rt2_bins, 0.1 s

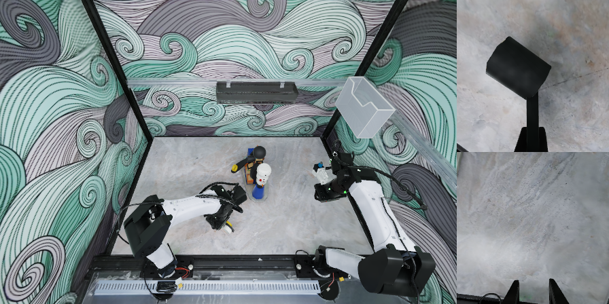R 228 -316 168, 24 4 -97, 17 -99 0, 25. L 173 104 59, 10 10 -99, 77 -63 1, 8. Camera -138 68 869, 66 -1 -75, 0 -100 0

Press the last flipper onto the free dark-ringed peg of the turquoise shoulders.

0 128 128 128 128 128 128 190 128 126 131 121 125 116 255
